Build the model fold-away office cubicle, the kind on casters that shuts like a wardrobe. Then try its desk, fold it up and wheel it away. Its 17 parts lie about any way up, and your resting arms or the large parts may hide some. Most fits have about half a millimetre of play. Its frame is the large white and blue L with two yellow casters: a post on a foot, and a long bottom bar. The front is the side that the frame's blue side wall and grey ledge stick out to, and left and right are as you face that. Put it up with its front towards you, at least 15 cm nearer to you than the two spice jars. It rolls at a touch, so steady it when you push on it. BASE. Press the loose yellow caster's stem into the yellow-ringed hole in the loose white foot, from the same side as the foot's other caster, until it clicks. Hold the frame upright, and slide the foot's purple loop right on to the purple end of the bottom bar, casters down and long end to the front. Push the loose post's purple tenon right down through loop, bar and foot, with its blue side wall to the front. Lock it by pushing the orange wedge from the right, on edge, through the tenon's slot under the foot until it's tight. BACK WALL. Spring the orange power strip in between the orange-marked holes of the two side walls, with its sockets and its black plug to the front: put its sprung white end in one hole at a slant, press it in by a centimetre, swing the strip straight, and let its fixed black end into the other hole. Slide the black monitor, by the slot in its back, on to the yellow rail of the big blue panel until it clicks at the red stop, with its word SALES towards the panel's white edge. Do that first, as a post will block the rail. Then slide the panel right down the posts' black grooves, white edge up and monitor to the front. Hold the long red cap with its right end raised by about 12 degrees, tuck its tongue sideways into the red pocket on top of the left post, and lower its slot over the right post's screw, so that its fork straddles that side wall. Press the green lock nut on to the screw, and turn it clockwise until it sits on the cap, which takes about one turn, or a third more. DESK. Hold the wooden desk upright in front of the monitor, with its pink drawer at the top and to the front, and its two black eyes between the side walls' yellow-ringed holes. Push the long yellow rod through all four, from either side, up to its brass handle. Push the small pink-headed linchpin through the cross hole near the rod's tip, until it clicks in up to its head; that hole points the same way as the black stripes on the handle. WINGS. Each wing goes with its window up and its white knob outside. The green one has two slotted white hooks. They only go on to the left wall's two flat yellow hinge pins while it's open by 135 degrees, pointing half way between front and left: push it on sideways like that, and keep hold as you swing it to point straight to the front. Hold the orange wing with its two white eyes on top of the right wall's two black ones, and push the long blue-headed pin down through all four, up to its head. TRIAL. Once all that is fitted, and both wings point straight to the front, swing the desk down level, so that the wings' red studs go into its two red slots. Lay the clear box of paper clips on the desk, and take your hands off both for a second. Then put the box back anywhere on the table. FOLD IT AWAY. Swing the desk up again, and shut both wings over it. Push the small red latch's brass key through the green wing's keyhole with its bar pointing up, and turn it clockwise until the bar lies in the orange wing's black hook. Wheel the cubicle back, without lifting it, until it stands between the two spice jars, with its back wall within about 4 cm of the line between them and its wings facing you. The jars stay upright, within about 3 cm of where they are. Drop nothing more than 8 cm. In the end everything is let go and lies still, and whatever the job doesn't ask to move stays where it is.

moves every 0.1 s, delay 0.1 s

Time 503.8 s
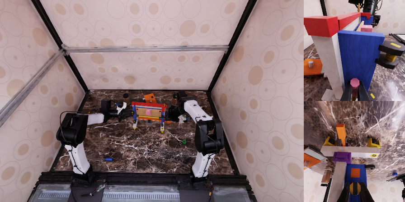C551 R519693368447584509489504401014 L463687373599515509509499400011

L496536497484494506490
L497528497487496505490
L498522498489497504490
L499517498491497503490
L499514498492498502490
L499511499494498502490
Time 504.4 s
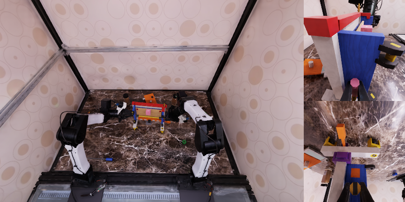C551 R519693368447584509489504401014 L463687373599515509509499400011

L499510499494498502490
L499507500495499501490
L500504500496499501490
L500501500497500500490
L500499500498500500490
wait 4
L501500500498500500514
L500500500499500500508
L500499500499500500506
L500497502
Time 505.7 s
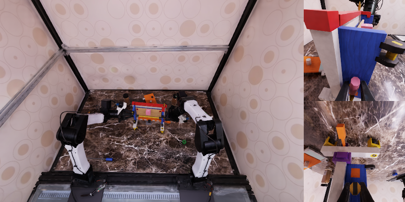C551 R519693368447584509489504401014 L463688372598516508509494401019

L501496502504500499500
L501496503504500499500
L500496503504500500500
L500497502503500500500
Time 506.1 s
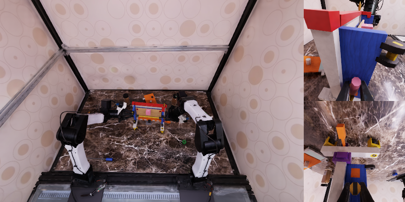C551 R519693368447584509489504401014 L463688372598516508509495401019

L500498501
L500498501
L500498501
L500498501
L500498501
L500498501
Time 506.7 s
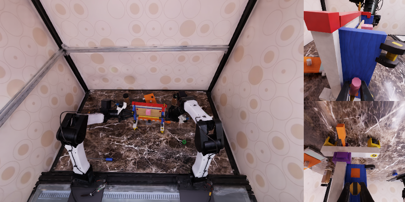C551 R519693368447584509489504401014 L463688373598515508509496401019

L500498501
L500498501
L500498501
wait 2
L500499500500500500495
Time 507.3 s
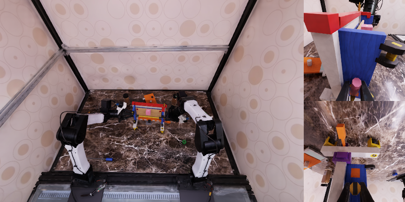C551 R519693368447584509489504401014 L463687373598515508509496400019

L500499500500500500495
L500499500500500500495
L500500500500500500495
L500500500500500500495
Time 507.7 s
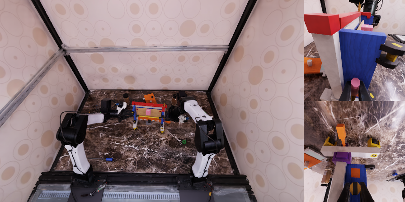C551 R519693368447584509489504401014 L463687373598515509509497400012

L500500499500500500495
L500500499500500500495
L501500499500500500495
L500500499499500500509
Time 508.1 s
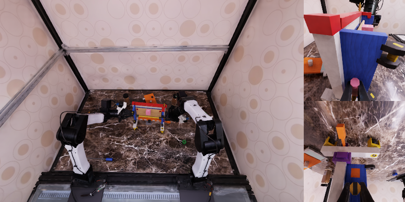C551 R519693368447584509489504401014 L463687373598516509509497400011

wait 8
L500499499
L500498499
L500498499
L500497499
L500496499
L500495499
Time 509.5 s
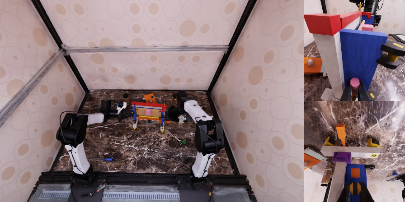C551 R519693368447584509489504401014 L463687373598516509510497401011

L500495500
L500494500
L500494500
L500494500
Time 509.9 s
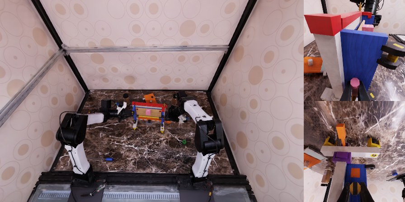C551 R519693368446584509489504401014 L463687373598516509510496401011

L500494500
L501494500
L501494500
L501494500
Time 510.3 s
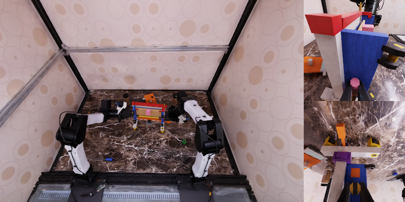C551 R519693368446584509489504401014 L463687373598516509510496401011

L500495500
L500495500
L500495500
L501495500
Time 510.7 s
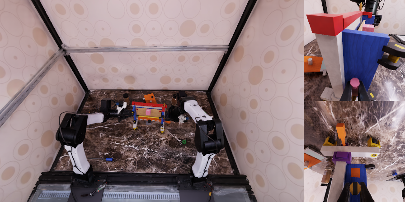C551 R519693368446584509489504401014 L463687373598517509510495401011

L501495500
L501495500
L500495500
L500495500
L500495500
L500496500
L500496500
R500500500500500500514 L501496500502501499514
R500500500500500500510 L501496500502501499508
hold
L499513501497499501500
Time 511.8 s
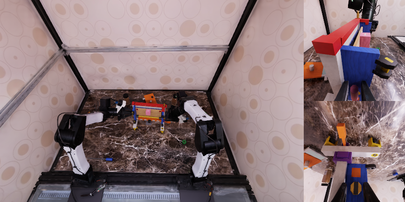C551 R519693368446584510489504401025 L463681373599513508507501400020

L499520501494498502500
L499520501494498502500
L499520500495498502500
L499517500495498502500
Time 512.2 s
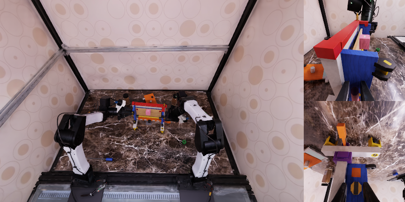C551 R519693368446584510489504401025 L463683373599513507507499400020

L499511500497498502500
R504494499 L494504501
R507489498 L489501500
R512482498 L482499499
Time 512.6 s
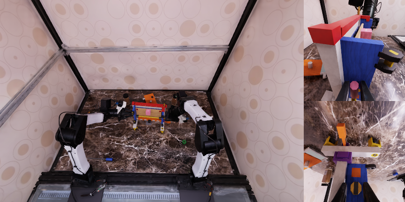C551 R520693368446584510488504401025 L463686373599515508509496400020

R514476497 L477496498
R516477497504495500500 L474495499
R517479495508492499500 L473494499503504500500
R514491496512488499500 L481506504504507502500
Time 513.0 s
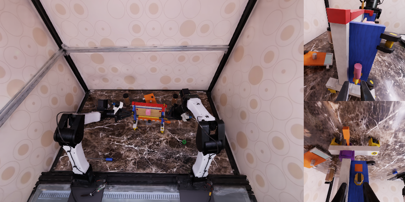C551 R525688369447584511489506401025 L455687374598518511512496401020

R511500498515485499500 L489523507502509505500
R507506499514486499500 L496531501499509505500
R505512501515485500500 L498536497498510506500
R505512504518484500500 L498535498499511507500
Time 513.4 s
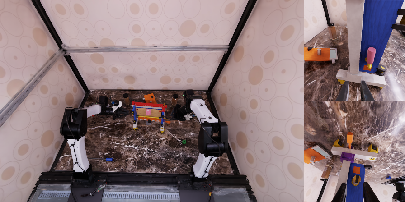C551 R529690368448584513501516401025 L452696379597523504504499400020

R505509505518485500500 L498530501501511507500
R505509507520484500500 L503533499500511507500
R505509509523483500500 L508534497499511508500
R503507507519485500500 L507524497499509506500
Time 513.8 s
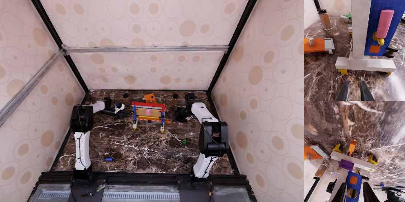C551 R531696368447583517514529405025 L451708383595531496495502400020

R504508508521484500500 L507512494498506504500
R504509510523482500500 L504500491498504501500
R506515508525480500500 L502494494498502500500
R507516509526479500500 L502494495
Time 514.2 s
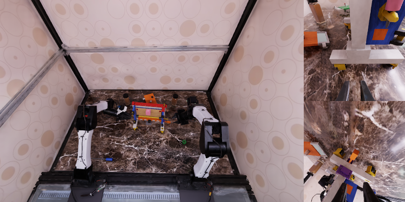C551 R534702369445580523527543414025 L453713382594534491490503401020

R506517511528478499500 L502494496
R506518512528477499500 L502494496
R505521511527477499500 L502495497
R505522510526478499500 L501496498
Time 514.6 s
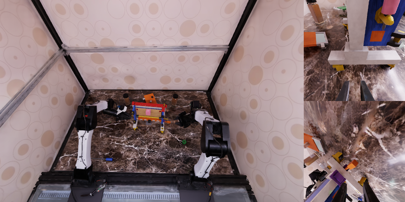C551 R537708371442575530542560432025 L453712381593534490489501401020

R501516507521482500500 L501497500
R500512507519484500500 L500497501
R500509507518485500500 L500498501
R500511505516486500500
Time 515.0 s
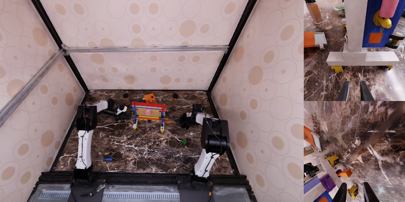C551 R539713373439571533552569449025 L453712381593534490489500401020

R500512502514488501500
R498508501510491501500
R496507501509492502500
R493506502509492502500
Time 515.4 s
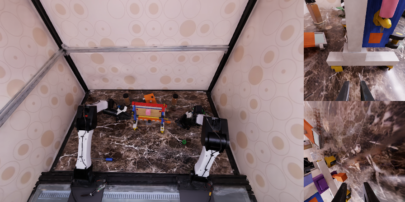C551 R540715374437569535557572460025 L453712381593534490489500401020

R492508501510491502500
R492510500509491502500
R492507500507493502500
R493504500505495502500
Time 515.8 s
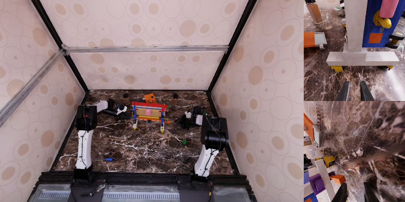C551 R540718374435567536559574467025 L453712381593534490489500401020

R494502499504496502500
R494502498503496502500
R494502497502497502500
R494502497502497503500
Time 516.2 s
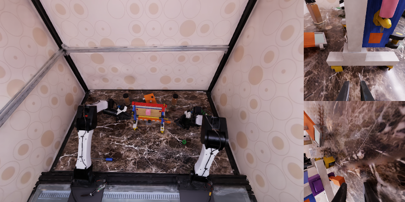C551 R539717375435567537559574469025 L453712381593534490489500401020

R495502497502497502500
R497501498
R498500499
hold
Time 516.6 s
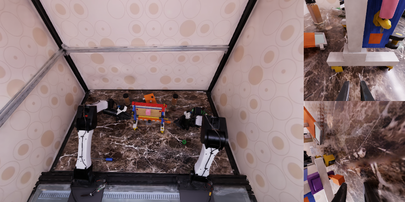C551 R539718374433565536559576472025 L453711381594534490489500401020

hold
hold
R500500500499501500483 L505499500500500500489
R500500500499501500483 L509499499500500500489
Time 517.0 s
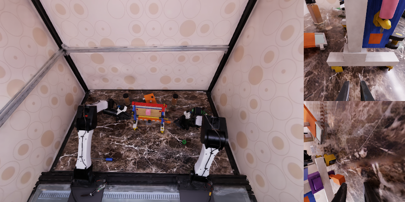C551 R538718374433565536559576472016 L453711381594534490489501401014

R500500500499501500492 L513499498500500500495
L515498496
L512497497
L510495499
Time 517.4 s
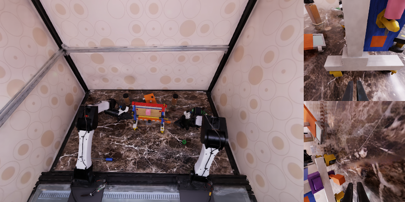C551 R538718374433565536558576472005 L457712381593534489488501401008

L508496499
L509497497
L508497497
L507497497
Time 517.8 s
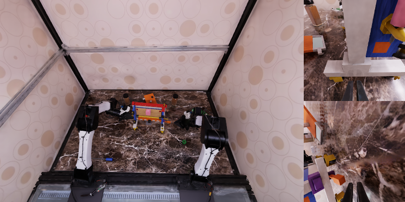C551 R538718374433565536558576471005 L459712381593534490489501401008

L506497498
L505497497
L506497497
L505496496
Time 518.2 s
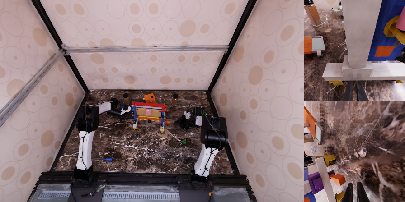C551 R538718374433565536558576471005 L460712381594534490489501401008

L503496497
L502497497
L501497497
L501497497
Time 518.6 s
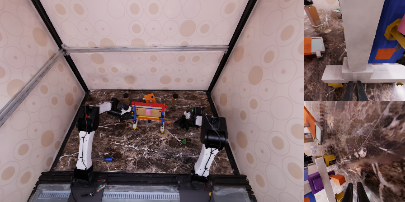C551 R538718374433565536558576471005 L461712381594534490489501401008

L501497497
L501498499
hold
hold
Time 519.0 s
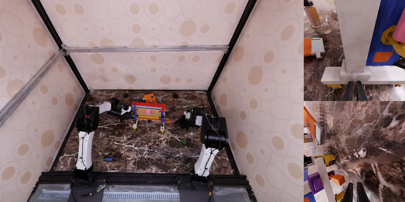C551 R538718374433565536558576471005 L461711380594534490489501401008

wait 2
R497500501
R494500501
R492500502500499500500
R493500503
R494499505
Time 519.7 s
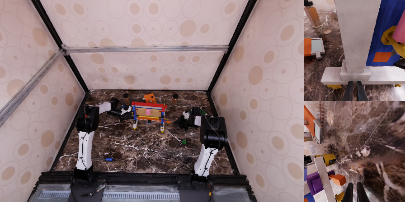C551 R536718374433565535559576472005 L461711380594534490489501401008

R494499506
R493500506501500500500
R494499506
R495500506
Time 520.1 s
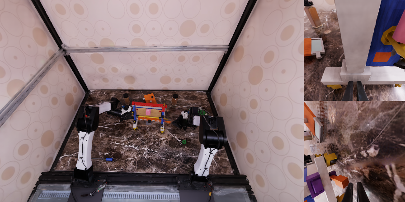C551 R533718374432565534559576472005 L461711380594534490489501401008

R495500506
R495499506
R495499505
R496498504
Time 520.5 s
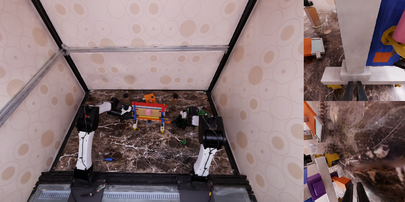C551 R531718375432565534559576472005 L461711380594534490489501401008

R496497504
R496496504
R494495503
R493493503
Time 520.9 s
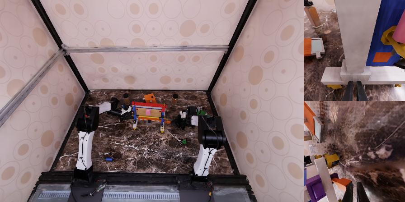C551 R531718375433566534559575471005 L461711380594534490489501401008

R492492503
R492491502502499502500
R492491502503498502500
R492490502503498503500
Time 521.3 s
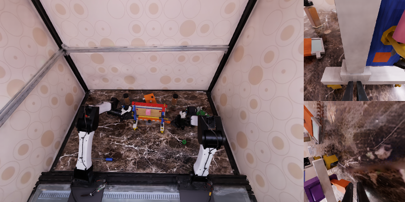C551 R531719375434567534560574469005 L461711380594534490489501401008

R492490502503498503500
R492490502503498503500
R492490502503498502500
R493491502503498502500
R495493502502499502500
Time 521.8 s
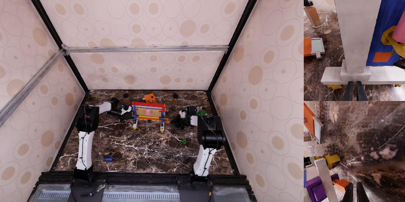C551 R528717375433566534560575472005 L461711380594534490489501401008

R502497502
R502497502
R502497502
R502497502
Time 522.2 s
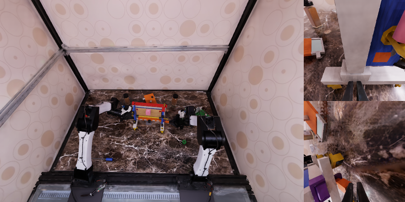C551 R528717375433566534559575472005 L461711380594534490489501401008

R502498501
R501498501
hold
hold
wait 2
